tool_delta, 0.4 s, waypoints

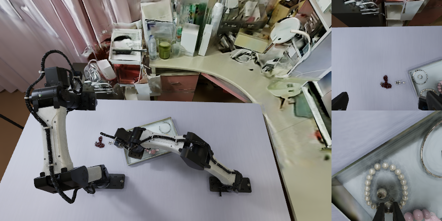R -137 933 257, -12 99 2, 21 0 98, 11. L -338 654 392, -1 88 47, 100 2 -2, 94. Camera 967, 1 88 48, 100 -1 0

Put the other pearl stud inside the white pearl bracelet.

R491498507500501501489 L500500500500500500501
